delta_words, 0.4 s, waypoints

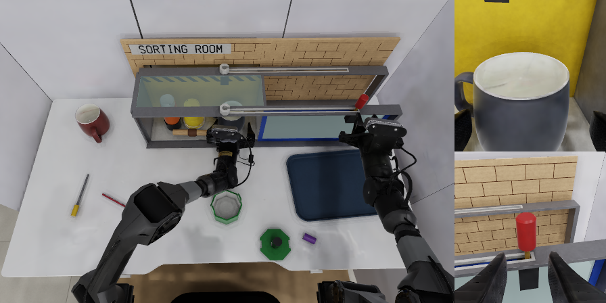R 360 626 407, 13 20 97, 99 0 -13, 33. L 23 802 496, 13 22 97, 99 -3 -12, 98. Camera 868, 1 89 45, 100 -1 0

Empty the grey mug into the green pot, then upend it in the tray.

R right 0 tipaway 0 close 1 L left 3 down 11 away 34 tipnear 1 cw 1 tipleft 1 open 1
